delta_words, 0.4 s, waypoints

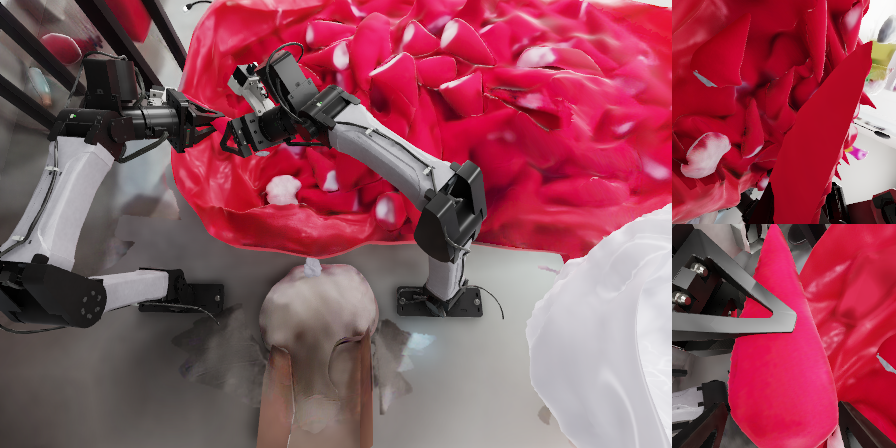R -199 589 390, -80 58 11, 50 57 65, 80. L -248 580 429, 70 56 45, 34 -81 49, 16. Camera 854, -1 94 33, 100 1 0

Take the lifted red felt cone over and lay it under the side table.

R right 135 up 53 near 14 tipaway 8 cw 14 tipright 13 open 1 L left 27 down 11 near 21 tipnear 1 cw 3 tipleft 4 close 4
